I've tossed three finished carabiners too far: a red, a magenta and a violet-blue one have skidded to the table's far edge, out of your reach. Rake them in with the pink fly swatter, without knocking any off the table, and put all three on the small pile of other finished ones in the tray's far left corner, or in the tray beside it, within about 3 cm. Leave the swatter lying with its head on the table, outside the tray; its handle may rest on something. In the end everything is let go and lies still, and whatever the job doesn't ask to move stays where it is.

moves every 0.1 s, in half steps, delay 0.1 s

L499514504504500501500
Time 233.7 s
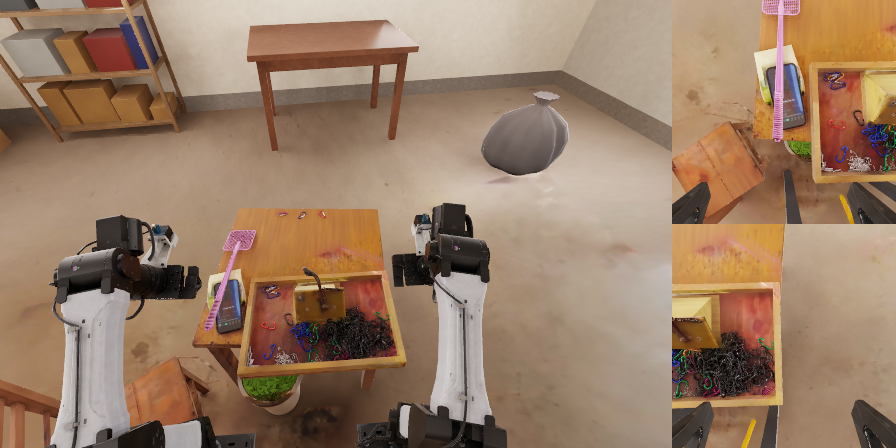C546 R546647351497588548600501505095 L411647342498588548600500504094

L499528506510500500500
L496550512520500501495
L497554520532500503495
L495554532542502502493
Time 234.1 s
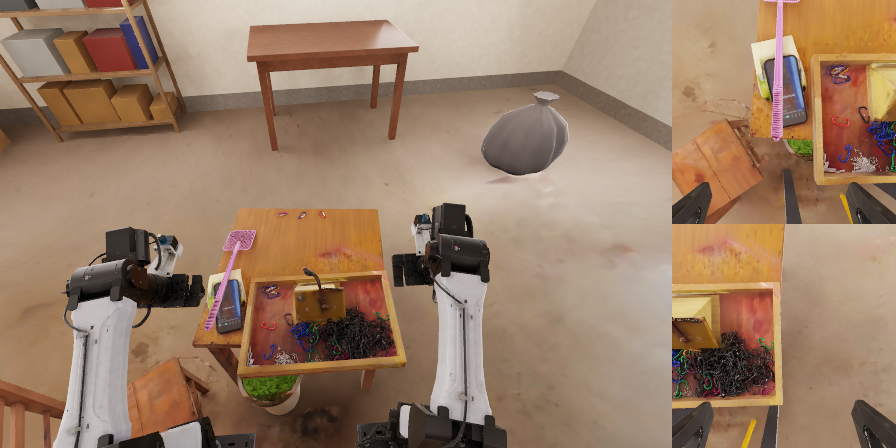C546 R546647351497588548600501505095 L411656341498588547600500504091

L493550543548502503500
L490548551550502502494
L492546553552504504500
L491542555554504504494
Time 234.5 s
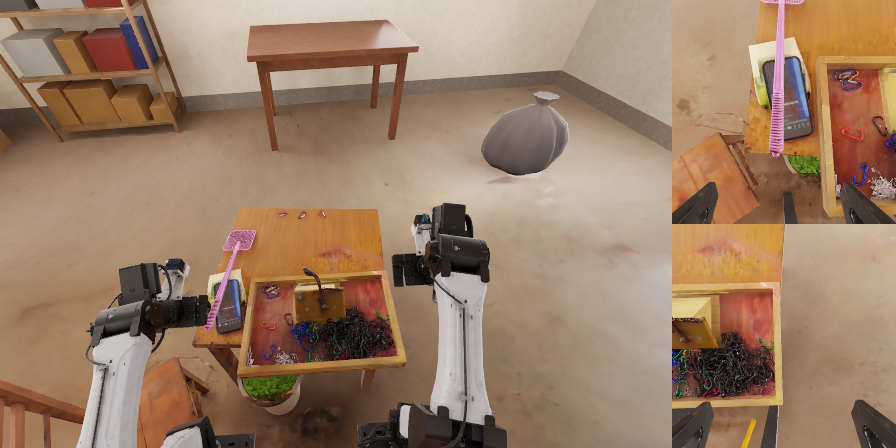C546 R546647351497588548600501505095 L410672342497581558600500505083

L491538555554504504500
L491534555556504505494
L491532555556504505500
L492530553556504505495
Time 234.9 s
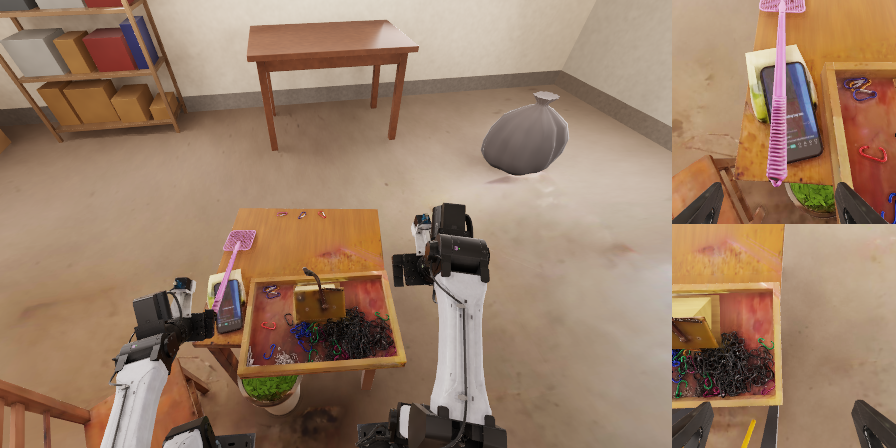C546 R546647351497588548600501505095 L410688344497571570600500505076

L492526553558504505500
L490520553556502505500
L492512551550502504500
L492492549544502505500
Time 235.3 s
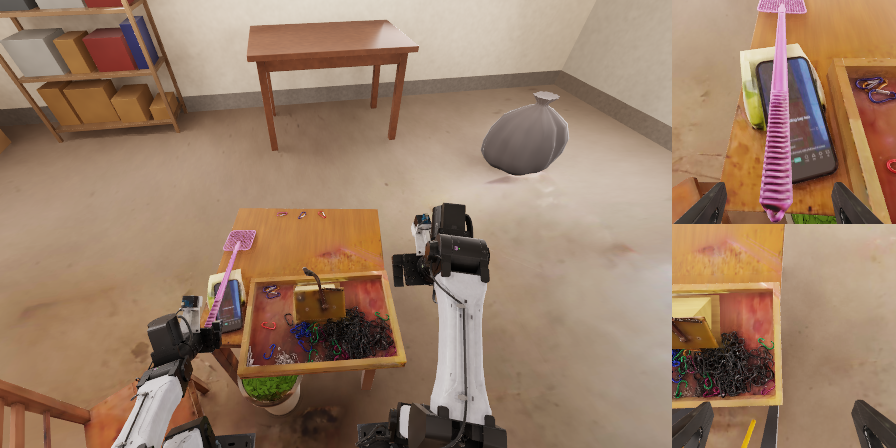C546 R546647351497588548600501505095 L410703347497561580600499504073

L491478545542502506500
L494474540536502506500
L497480532530504505500
L498482526526504504500
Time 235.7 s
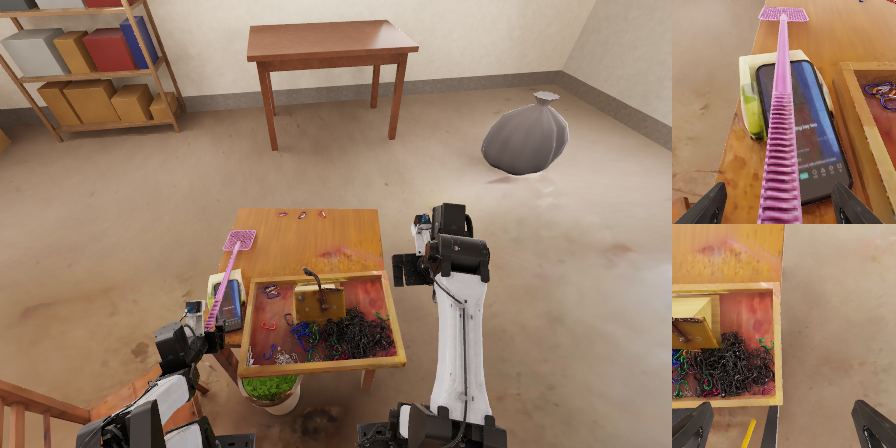C546 R546647351497588548600501505095 L409708350496552585600499505073

L498482524522504503500
L499482518520502501500
L499482518518502501500
L500488514516502500500
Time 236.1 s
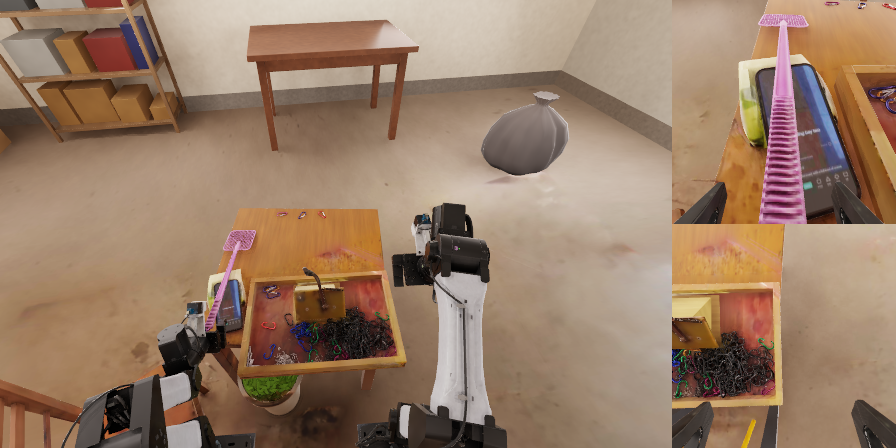C546 R546647351497588548600501505095 L408710352496549587600500504073

L502492514514502500500
L502490512512502500500
L502484510512502500500
L502478510512502500500
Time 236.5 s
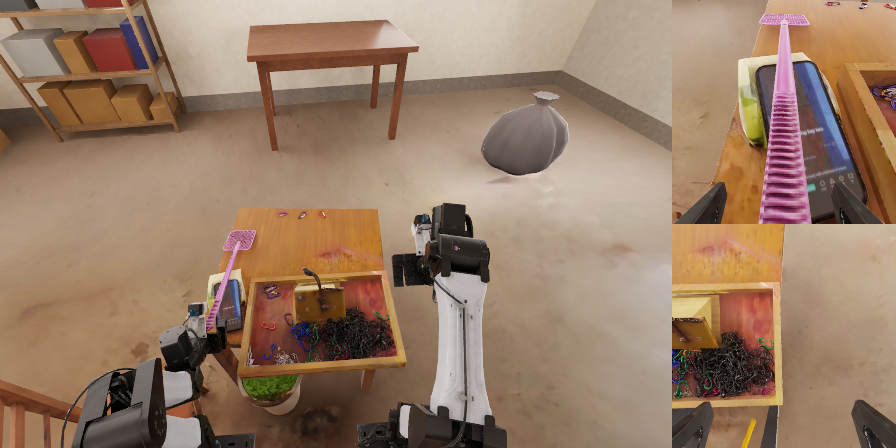C546 R546647351497588548600501505095 L408711353496547588600500504073

L503482509510502500500
L503486507508502499500
L503488505508502499500
L503488505506502499500
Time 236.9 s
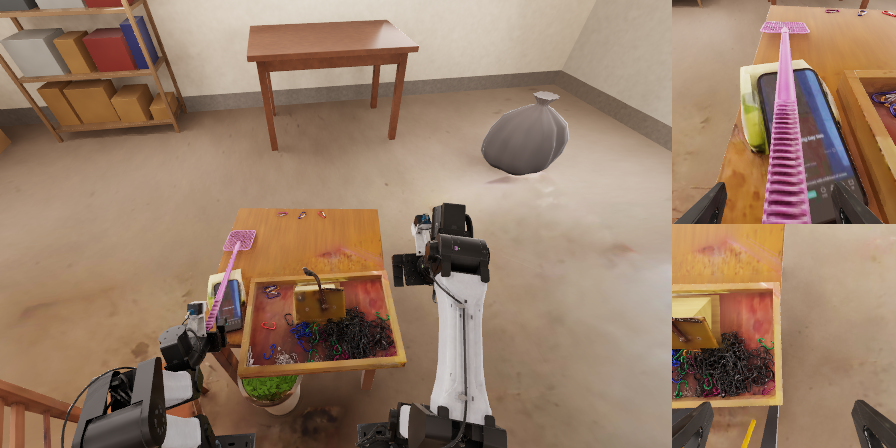C546 R546647351497588548600501505095 L408710354496545589600501504073

L503490505506502499500
L503490505506502499500
L503490505506502499500
L503490505506502499500
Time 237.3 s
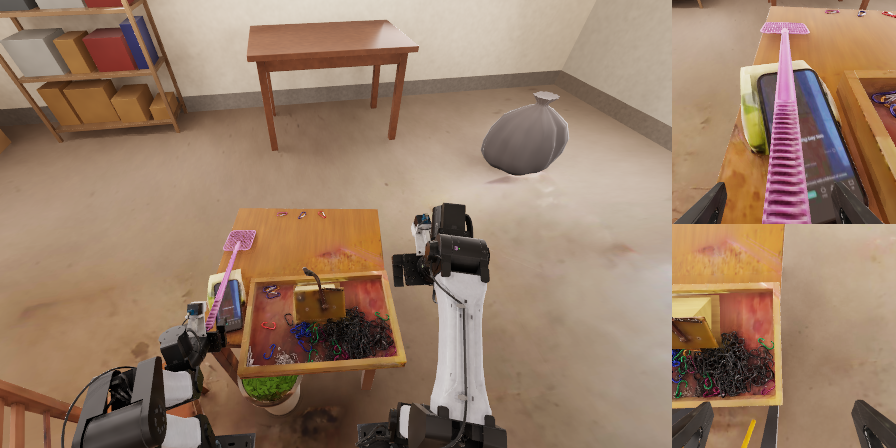C546 R546647351497588548600501505095 L408710354496545589600501504073

L505490505506502499500
L505488505506502499500
L504490503506502499500
L502490502506502499500
L502490502506502499500
L505488505506502499500
L505490505506504499500
L505490505506502499500
L503490505506502499500
L503488505506502499500
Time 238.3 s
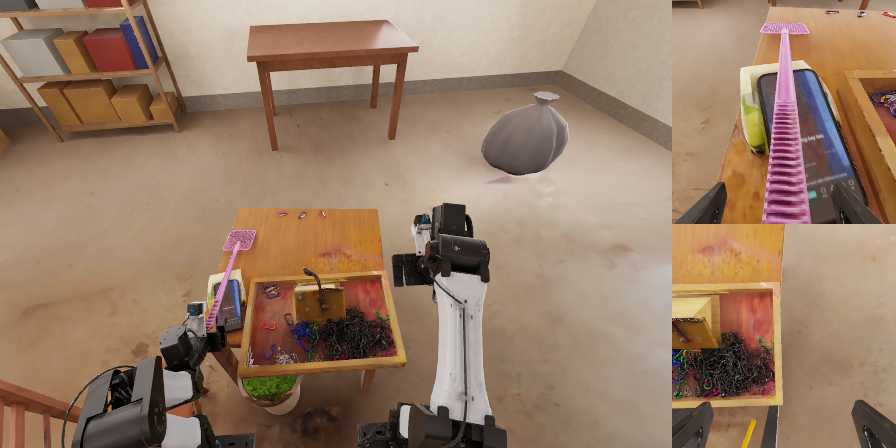C546 R546647351497588548600501505095 L408710354496545589600501504073

L501490504
L503490505
L503490505504502499500
L504490503
L504490503
L503482507508502499487
L501476508512502502487
L501476508512502502460
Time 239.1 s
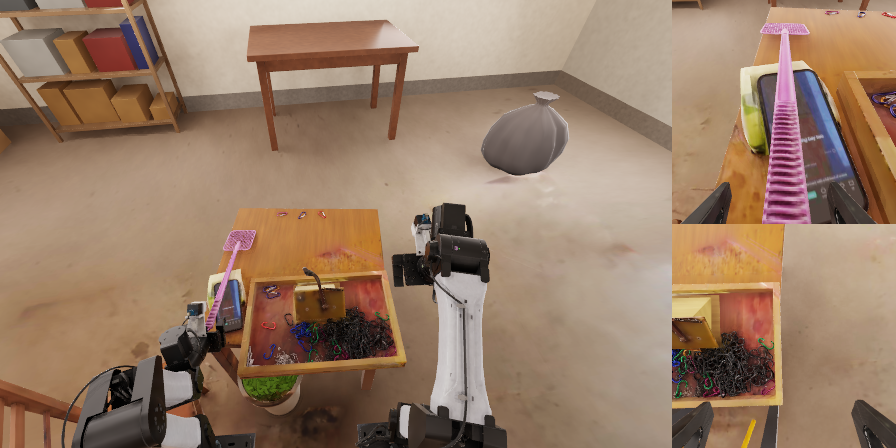C546 R546647351497588548600501505095 L408710354496545589600501504063

L503476509512502502460
L503480507510502500460
L503482507508502499476
L501484506508502499479
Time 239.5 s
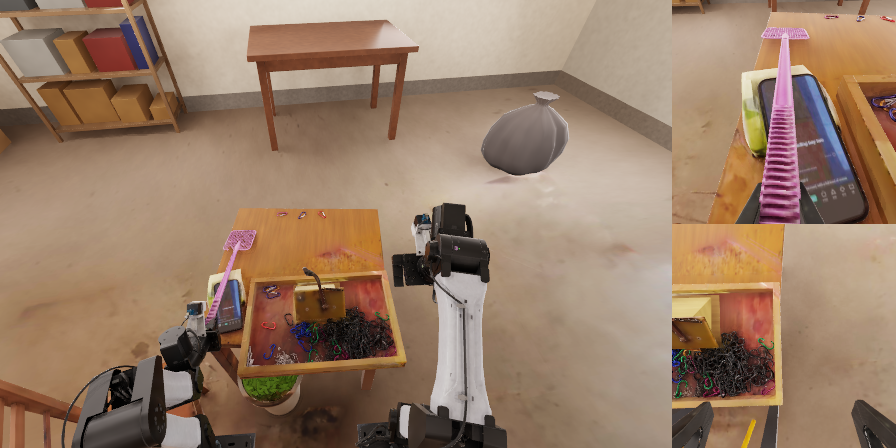C546 R546647351497588548600501505095 L408709354495543590600501504021

L503484507508502499479
L503484507508502499479
L504460511508506499490
L504436515510510498490
L496404524509508497490
L487382534509504497490
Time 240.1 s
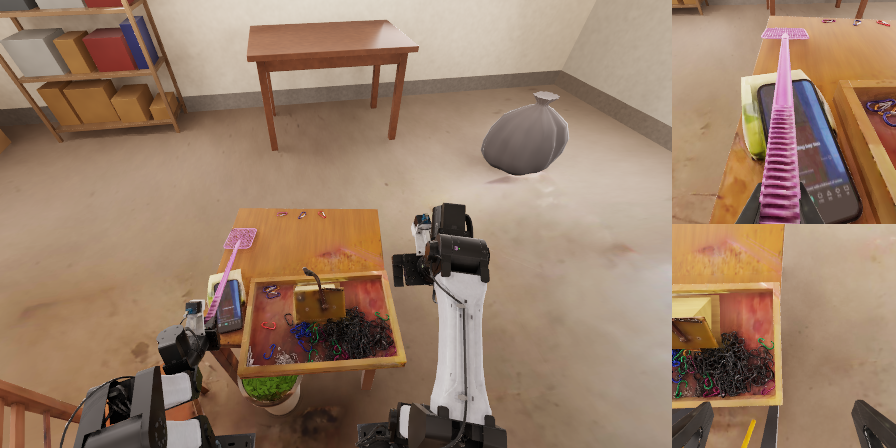C546 R546647351497588548600501505095 L408705354496541591600501504021

L504406539
L524442538495504495490
L550478542487508494490
L561484548488510496490
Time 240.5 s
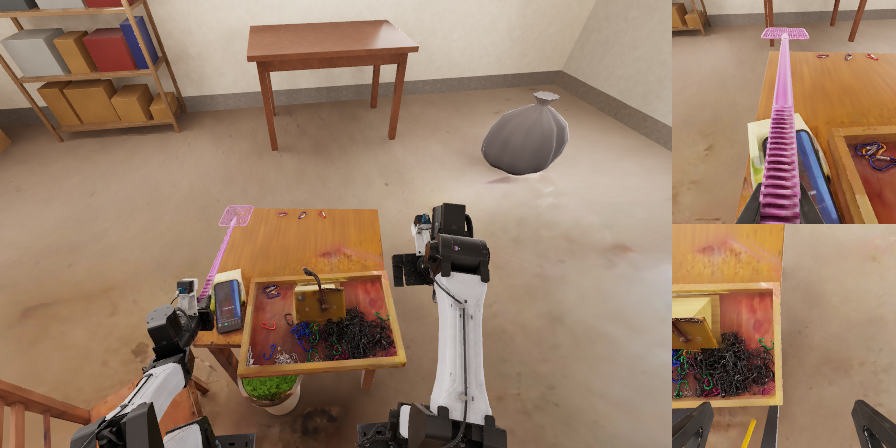C546 R546647351497588548600501505095 L408690361498538593600502501021

L558476556494508497490
L556468559500506498490
L555462563502506498490
L555458565504506499490
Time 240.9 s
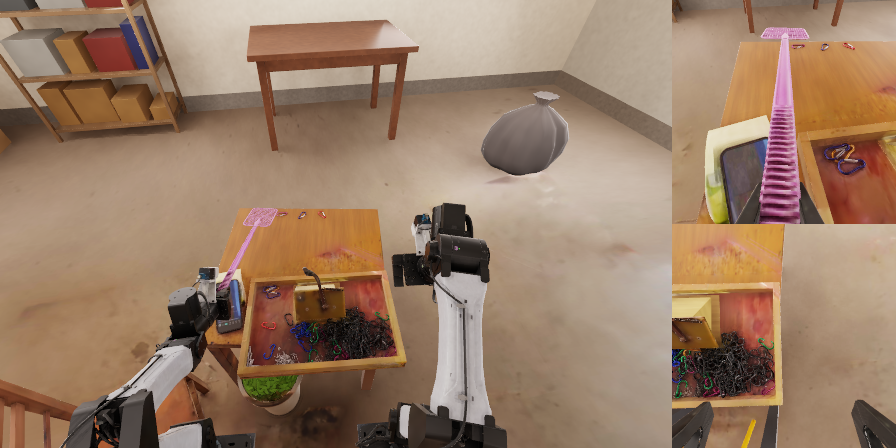C546 R546647351497588548600501505095 L420690369507544589600500492021

L556456567504506499490
L558456568504506499490
L560458568504508499490
L560458568504508499490
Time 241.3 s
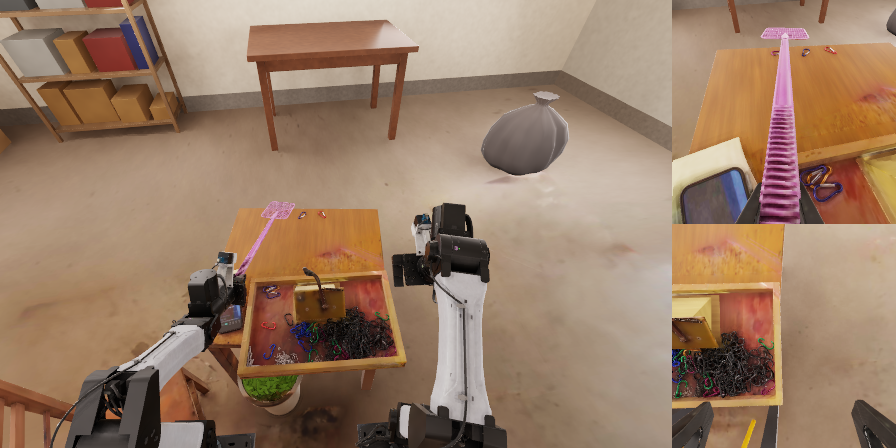C546 R546647351497588548600501505095 L431687378513546588599500486021

L560460568504508499490
L563460566502508498490
L562460568502508498490
L564462569502508498490
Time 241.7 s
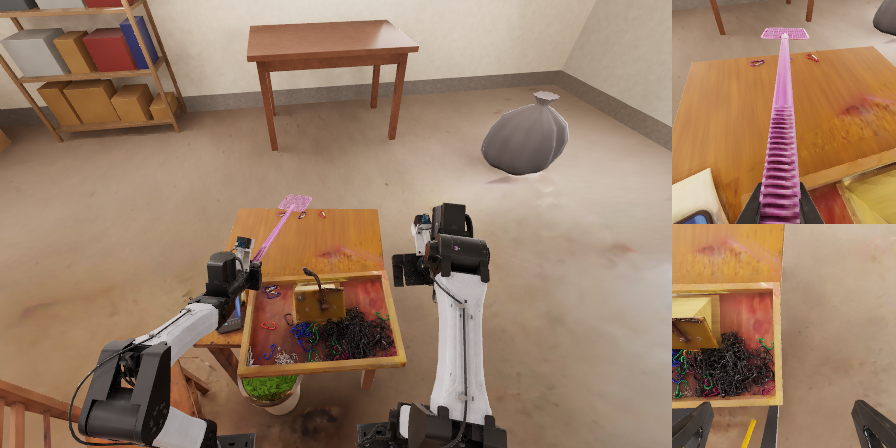C546 R546647351497588548600501505095 L441683388518547586598501479021

L563464566502508498490
L565468565500508500490
L565468565498508500490
L558470558498506500490
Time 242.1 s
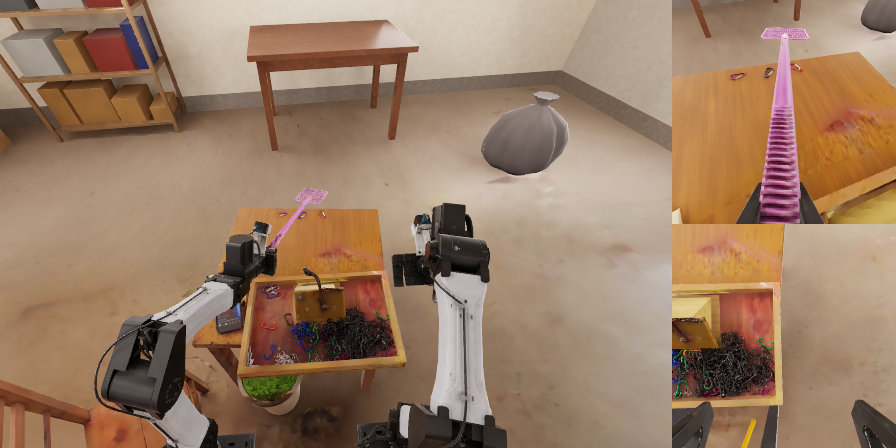C546 R546647351497588548600501505095 L452680398523549584596501473021

L539482532490504502490
L523494508481502505490
L510506489475500506490
L505514483469498507490
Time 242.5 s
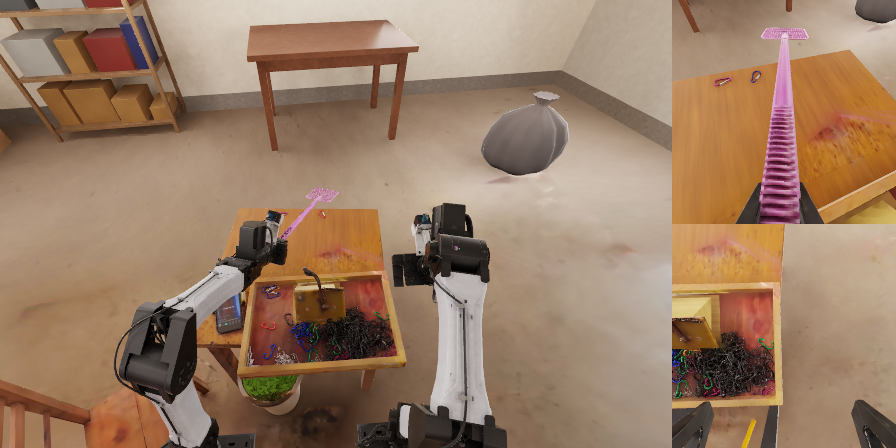C546 R546647351497588548600501505095 L458678403525554580595501470021

L504522476466498509490
L502524472466498509490
L498518449472498508490
L493508428479496505490
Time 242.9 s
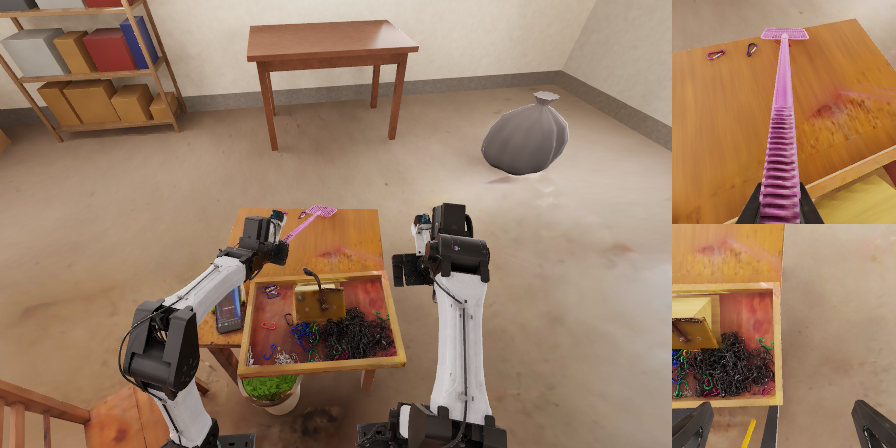C546 R546647351497588548600501505095 L458681399522566572595501470021

L489506415481496505490
L486508397481496503490
L484508396483496503490
L482510394483496503490
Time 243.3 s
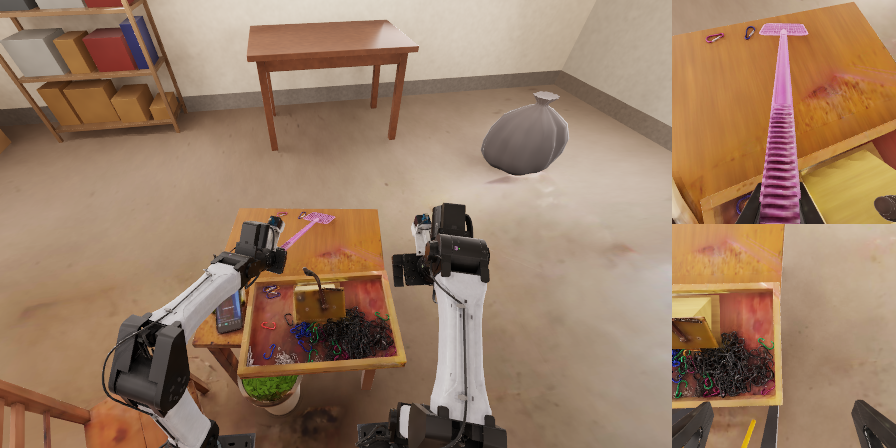C546 R546647351497588548600501505095 L457679389520570569596501470021

L482508394485496504490
L482508394485496504490
L482506394485496504490
L482506396486494502490
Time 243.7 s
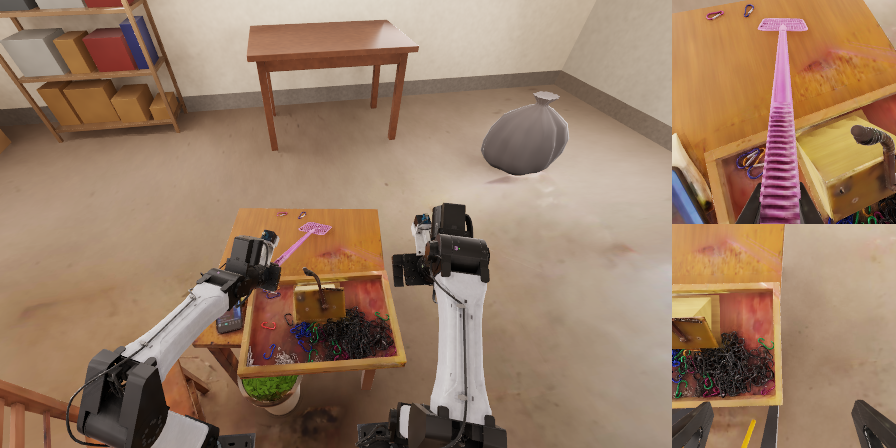C546 R546647351497588548600501505095 L455679374519572566596501471021

L482506396486494502490
L481506398486494502490
L479506398485494504490
L480508396485494504490
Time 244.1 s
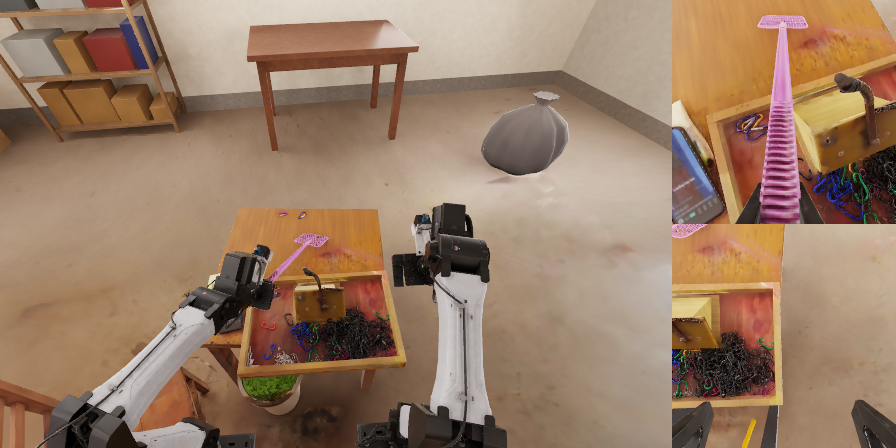C546 R546647351497588548600501505095 L453677359518575564596501472021

L479510398485494504490
L477510397487494504490
L477508397487496504490
L479508404487498504490
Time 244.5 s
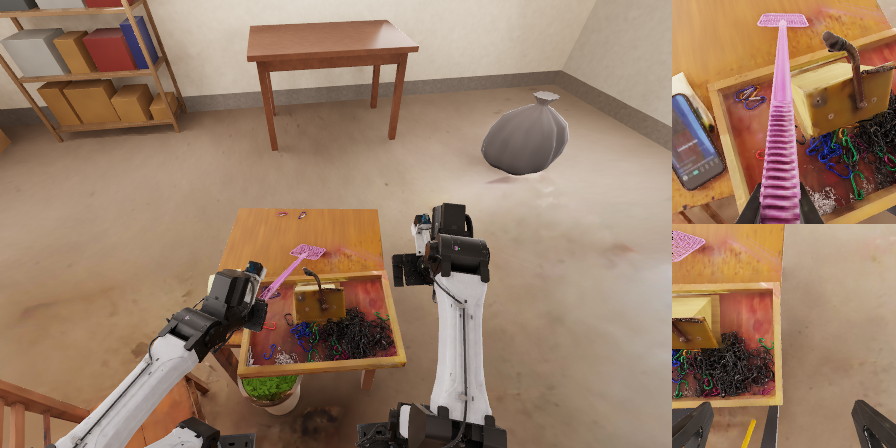C546 R546647351497588548600501505095 L451676345518576562596501472021

L479502424498502502490
L480496446508504499490
L478486482523502495490
L479472515536502489490
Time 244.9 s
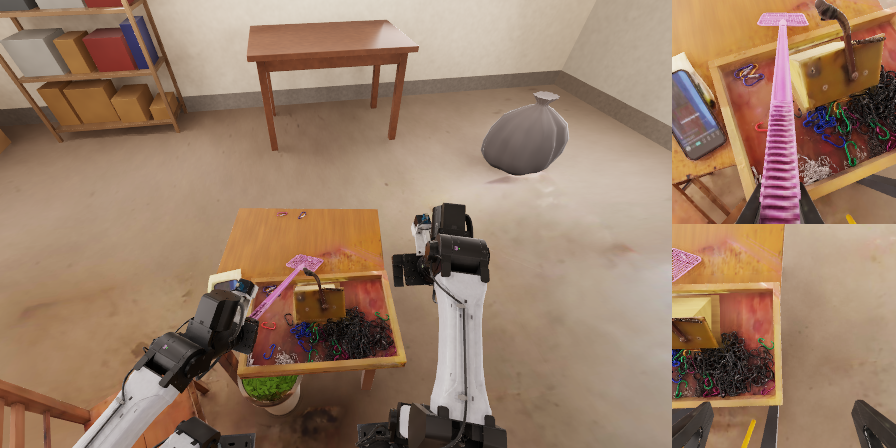C546 R546647351497588548600501505095 L449675333519576563596500471021

L487470557538498488490
L494466588538496488490
L508462594536498489490
L515470599528498492490
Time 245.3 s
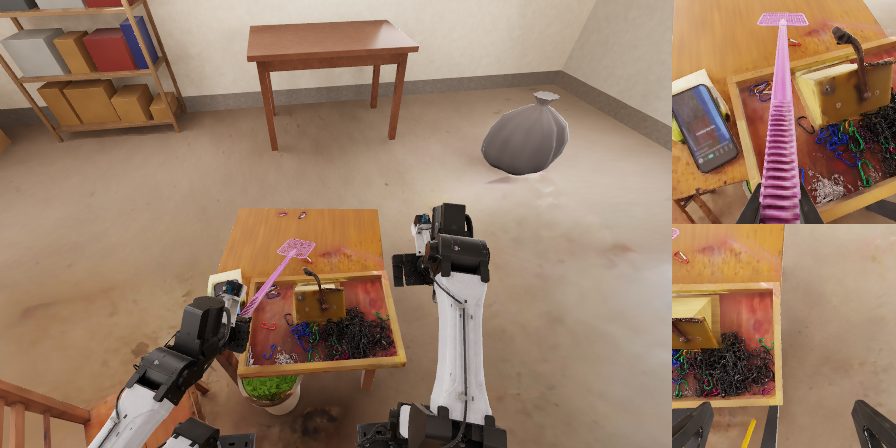C546 R546647351497588548600501505095 L444675339518567572597501476021

L521470600523500493490
L520468604521498495490
L520460608523498495490
L521446615525496494490
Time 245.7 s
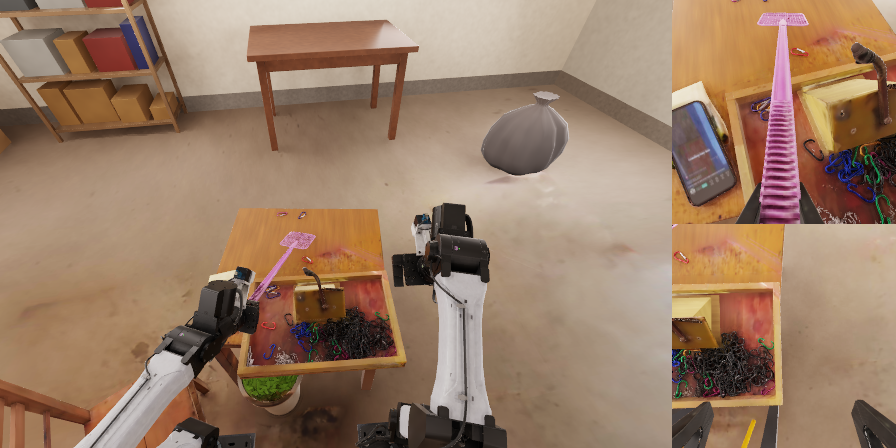C546 R546647351497588548600501505095 L446680351516567572598501478021

L519442614527496494490
L517446614525496494490
L515452614523494495490
L513456613521492495490
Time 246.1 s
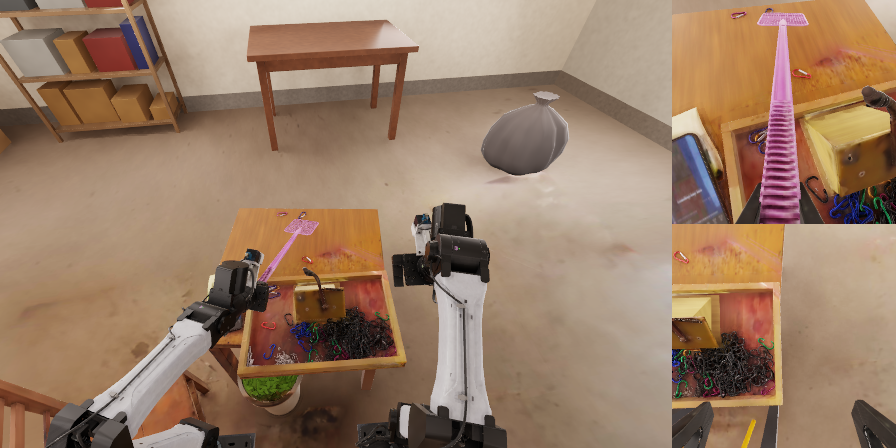C546 R546647351497588548600501505095 L449680366515565574598501479021

L513456613521492495490
L511458611519492495490
L510458607519490495490
L506458582519492495490
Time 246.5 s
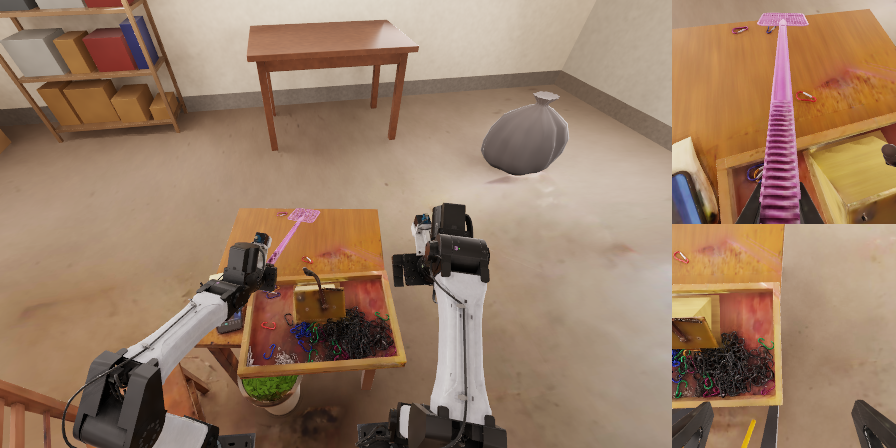C546 R546647351497588548600501505095 L451680381514564575598501481021

L503462571517492495490
L502464563515492496490
L504464567515492496490
L503466561515494496490
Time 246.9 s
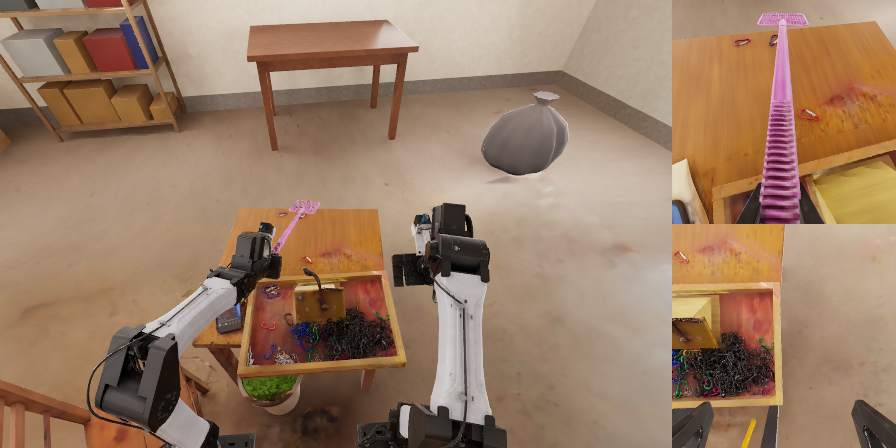C546 R546647351497588548600501505095 L453680390512563577599502483021

L500468551513494496490
L499466546513494496490
L499466542513494496490
L498468538513494496490
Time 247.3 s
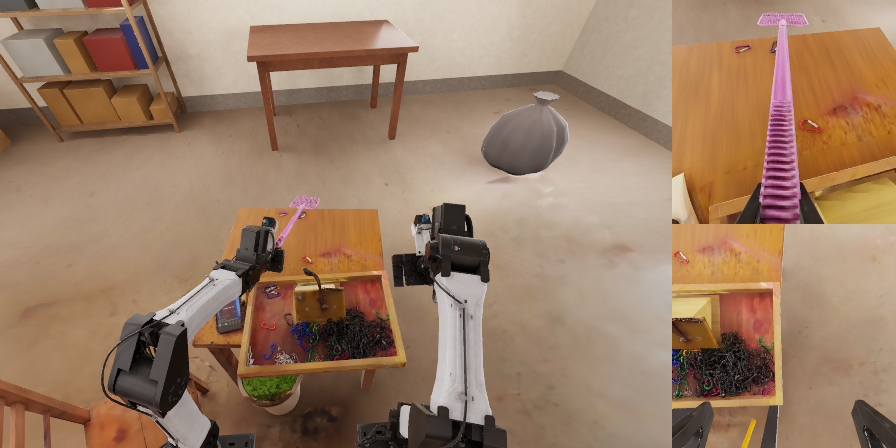C546 R546648351497588548600501505095 L454680395512563577599502484021

L498472536513494496490
L500472538513496496490
L500470538513496496490
L499466534513496496490
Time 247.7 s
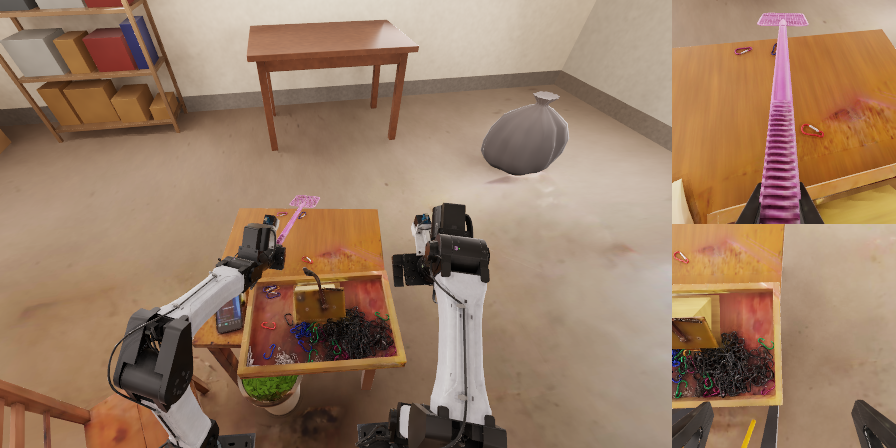C546 R546648351497588548600501505095 L454681397511563577599502484021

L498464528513496496490
L498466524513496496490
L497468522513496496490
L497470522511496496490
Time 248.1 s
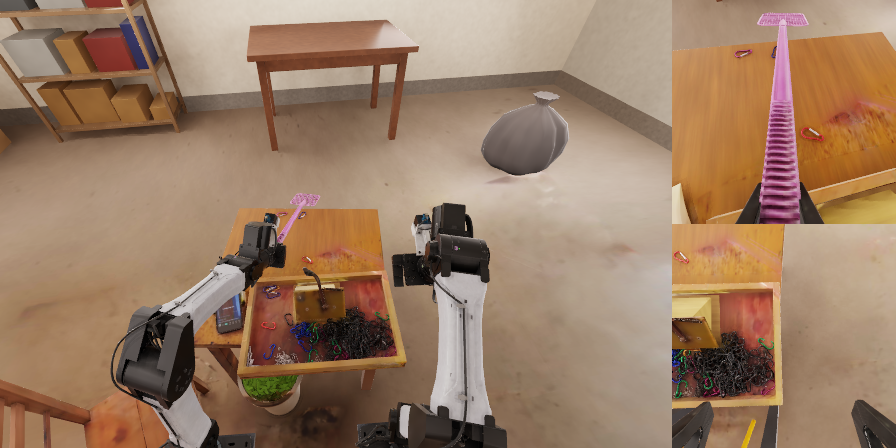C546 R546648351497588548600501505095 L454680398511562577599502485021

L497470522511496496490
L497468522511496496490
L497468522511496496490
L499470522511496496490
L499472522511496496490
L497472520511496496490
L497472520511496496490
L497472520511496496490
L497472520511496496490
L499472520511496496490
L499472520510498498490
L500478516509498497490
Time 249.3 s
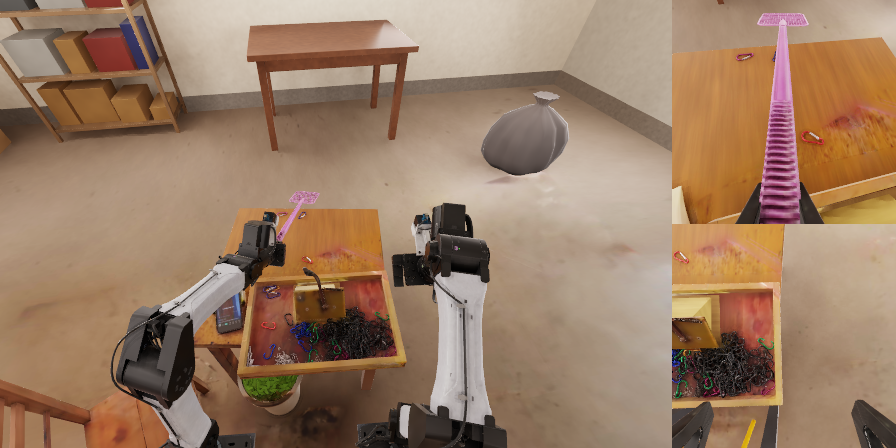C546 R546648351497588548600501505095 L454679399511561579599501486021

L498486512506498499490
L498490510
L498490510
L499490508
L499490508
L499490508
L501490508
L499490508
L499492508
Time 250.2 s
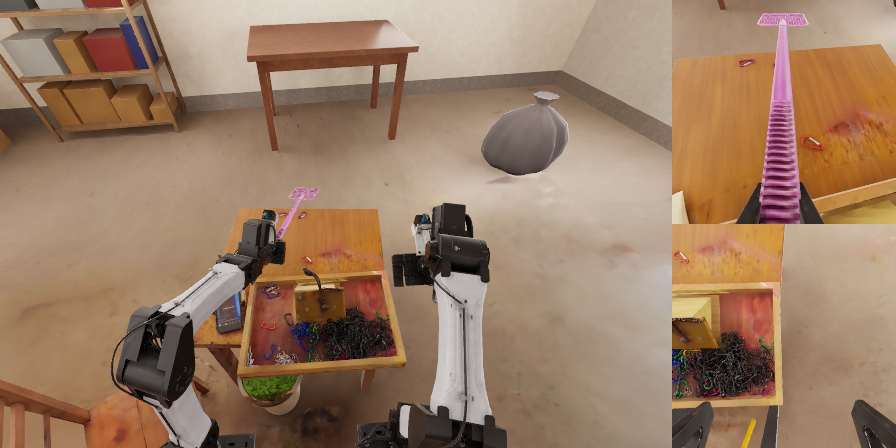C546 R546648351497588548600501505095 L454678400511559580599501486021

L501492508
L501492506
L499494506
L501492506
L501492506
L493494505500502500490
L485494504498506500490
L477500494488504500490
L474508484479504503490
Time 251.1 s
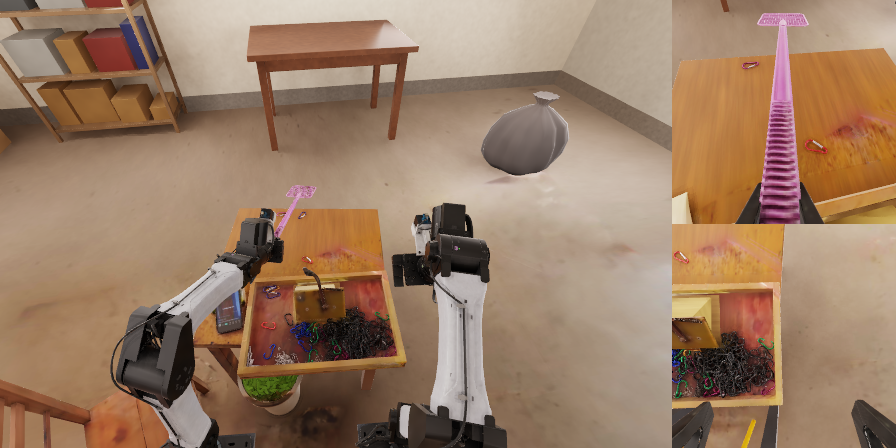C546 R546648351497588548600501505095 L451677401510559580599500488021

L488520472469506505490
L499532465461508506490
L502542460457508505490
L501550456454506507490
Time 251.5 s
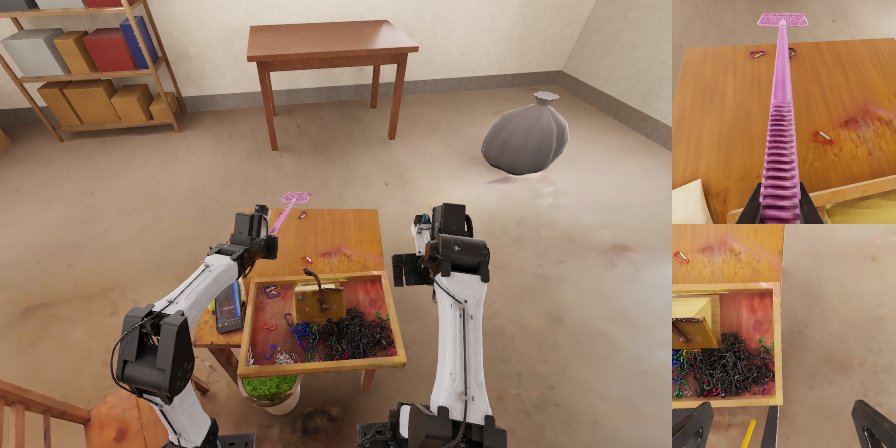C546 R546648351497588548600501505095 L448676400508567574599500489021

L495544428461506506490
L492532408467506505490
L491522401473504504490
L488522381473504504490
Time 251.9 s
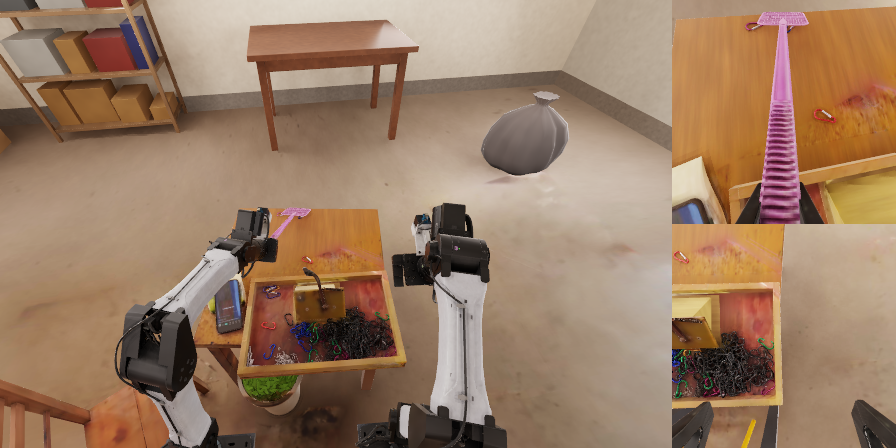C546 R546648351497588548600501505095 L448679395507575566599501488021

L489524375473504504490
L488526371473504504490
L488524369473504502490
L488526367475504502490
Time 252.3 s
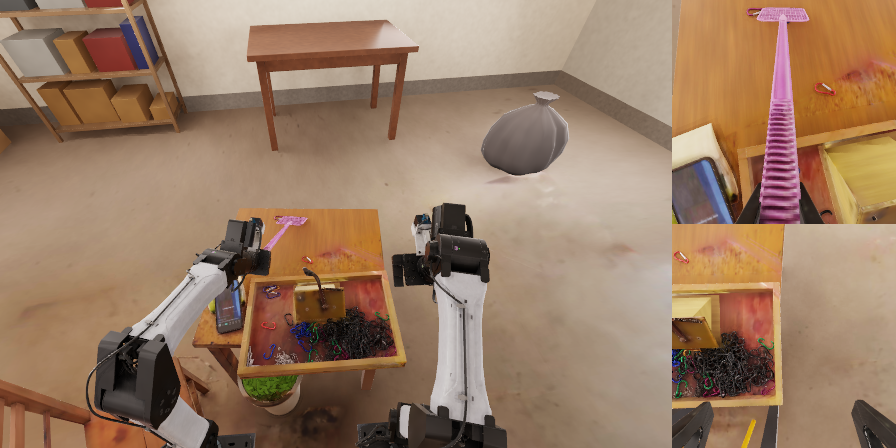C546 R546648351497588548600501505095 L445677382507577563599501488021

L490526369475504502490
L492526369475504502490
L492524371475504502490
L491526373475504502490
